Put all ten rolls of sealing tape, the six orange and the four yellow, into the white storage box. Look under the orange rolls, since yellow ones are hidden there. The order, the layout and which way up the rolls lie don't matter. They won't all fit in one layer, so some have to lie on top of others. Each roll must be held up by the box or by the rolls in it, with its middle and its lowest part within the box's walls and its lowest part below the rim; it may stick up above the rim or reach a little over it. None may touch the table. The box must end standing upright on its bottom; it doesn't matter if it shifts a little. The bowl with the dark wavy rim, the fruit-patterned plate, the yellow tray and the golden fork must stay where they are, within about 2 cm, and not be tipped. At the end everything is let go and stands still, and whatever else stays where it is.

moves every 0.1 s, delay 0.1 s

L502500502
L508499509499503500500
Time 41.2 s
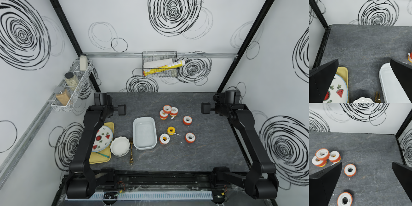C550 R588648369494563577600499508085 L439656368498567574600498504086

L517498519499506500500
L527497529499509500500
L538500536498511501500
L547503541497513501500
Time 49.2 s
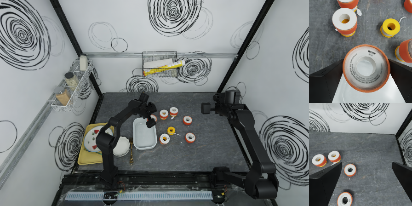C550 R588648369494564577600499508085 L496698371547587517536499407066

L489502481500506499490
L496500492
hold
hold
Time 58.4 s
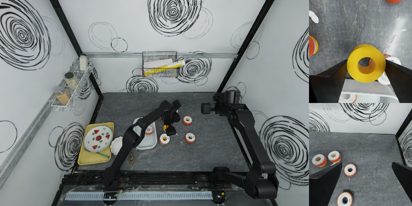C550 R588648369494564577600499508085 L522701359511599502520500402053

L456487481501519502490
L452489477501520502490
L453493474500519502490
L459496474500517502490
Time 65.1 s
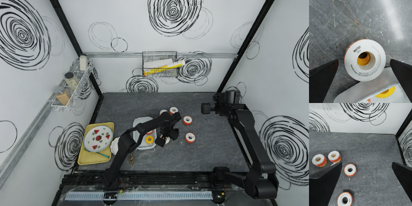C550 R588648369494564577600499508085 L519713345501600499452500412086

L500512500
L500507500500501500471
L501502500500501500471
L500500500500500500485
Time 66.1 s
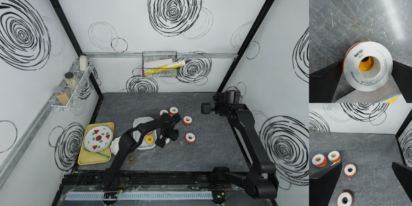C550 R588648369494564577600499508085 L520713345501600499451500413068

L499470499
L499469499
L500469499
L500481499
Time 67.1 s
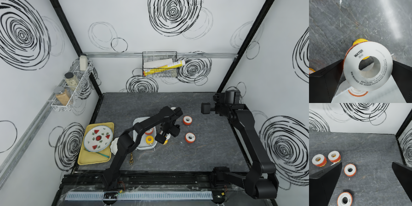C550 R588648369494564577600499508085 L519700345501600499452499412068

L465496513498484496490
L451494515498478494490
L441494512498475493490
L439497506498474493490
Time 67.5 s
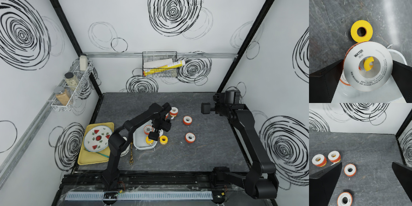C550 R588648369494564577600499508085 L501698350508600498477500403068

L441499501499473493490
L448501497499476494490
L461502495499482495490
L476501495500489496490
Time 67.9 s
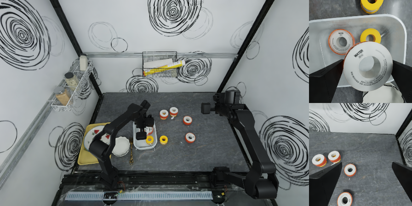C550 R588648369494564577600499508085 L480697349517599501511499401068

L491501497500495499490
hold
hold
hold
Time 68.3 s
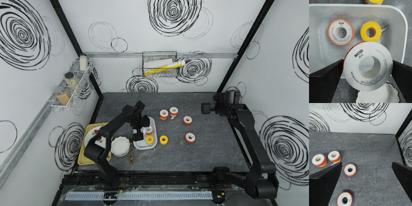C550 R588648369494564577600499508085 L478698348518598502514499401068

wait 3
L498505501500500497490
L496510502501500495490
L495513502500500495490
L496514501500500496490
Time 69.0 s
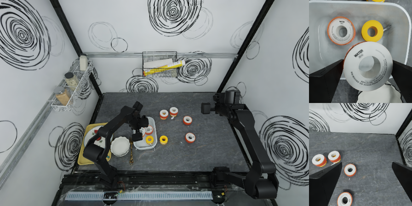C550 R588648369494564577600499508085 L477701349522597503515499401068

L498514501500500496490
L499515501
L499514500
L499515500
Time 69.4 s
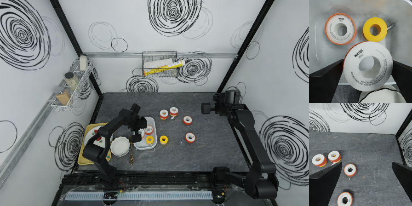C550 R588648369494564577600499508085 L476706349526597503516499401068

L500514500
L501514500
L501514500
L500515500
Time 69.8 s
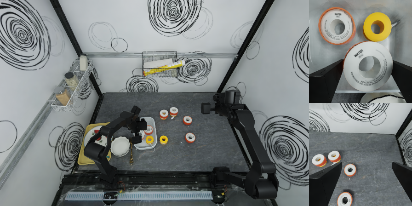C550 R588648369494564577600499508085 L476712349526597503515499401068

L500515500
L500515500
L501510500
L500507500
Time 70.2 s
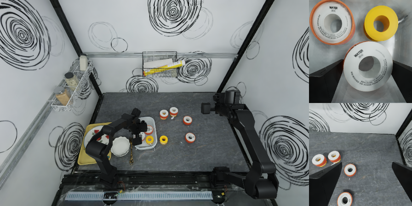C550 R588648369494564577600499508085 L476717349526597503515499401068

L500503499500500499514
L500502499500500499513
L500501500500501500510
hold
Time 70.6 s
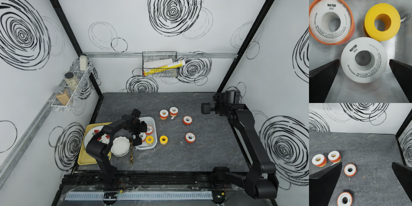C550 R588648369494564577600499508085 L476718349527596503515499401078

hold
hold
hold
L500492499
L500484499
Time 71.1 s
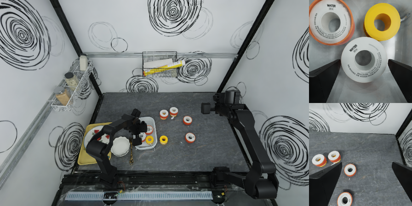C550 R588648369494564577600499508085 L476717349527596503515499401079

L506472499
L512464498500501501500
L522459498500502502500
L527460497500502503500
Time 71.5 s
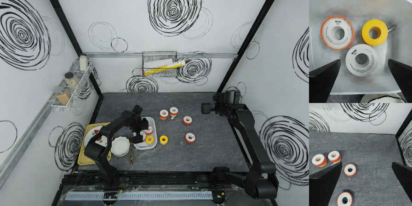C550 R588648369494564577600499508085 L480704349525597502513499401079

L536460496500503504496
L542460496499503505500
L527476497500502503500
L509492499
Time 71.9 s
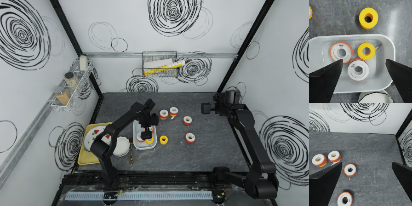C550 R588648369494564577600499508085 L495690347519598501510499400074

L499502501
hold
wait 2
L507506501500504502500
L525521503500512506500
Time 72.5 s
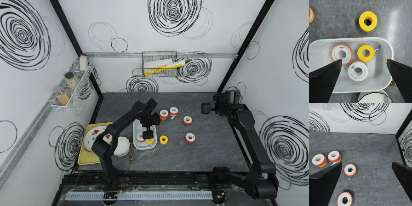C550 R588648369494564577600499508085 L495691348519598501508499400074

L545540502501522510500
L557552497502528512500
L553552491502526511500
L537537492502518508500
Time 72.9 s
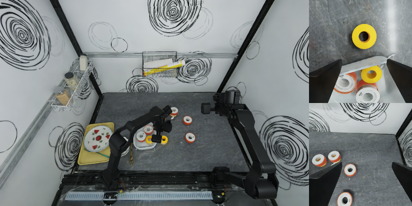C550 R588648369494564577600499508085 L514709347504600498473499404074

L515517497501507504500
L502503501
hold
hold
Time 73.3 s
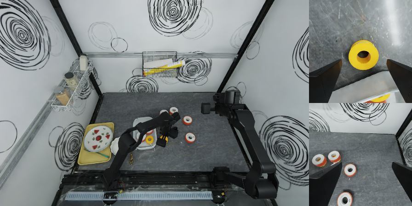C550 R588648369494564577600499508085 L518714346501600498468499405074

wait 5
L501502500500495497500
L501505500499490494500
L501508500498488494500
L501509500498489494500
